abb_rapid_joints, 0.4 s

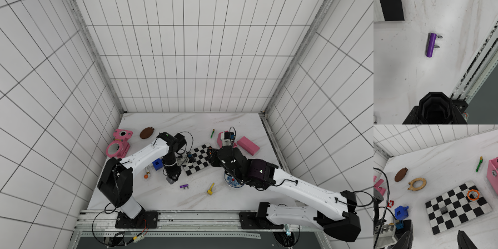R joints 61 65 63 -37 31 50, 233 -63 274, 77 34 -54, 12 -91 -40, 51. L joints -36 93 73 -80 15 28, 172 124 123, -29 -12 -95, -84 -43 32, 34. Camera -119 57 882, 64 1 -76, 0 -100 0
T_ROB_R: MoveAbsJ [60.9,64.7,63.1,-37.5,30.7,50.4], vmax, fine, tool0;
T_ROB_R: g_MoveTo 50.7;
T_ROB_L: MoveAbsJ [-36.0,92.9,73.0,-79.7,15.4,28.1], vmax, fine, tool0;
T_ROB_L: g_MoveTo 33.7;

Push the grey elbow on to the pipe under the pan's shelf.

T_ROB_R: MoveAbsJ [75.0,73.0,59.2,-16.9,53.3,60.6], vmax, fine, tool0;
T_ROB_R: g_MoveTo 49.7;
T_ROB_L: MoveAbsJ [-31.1,96.3,81.2,-85.9,25.4,21.3], vmax, fine, tool0;
T_ROB_L: g_MoveTo 0.0;
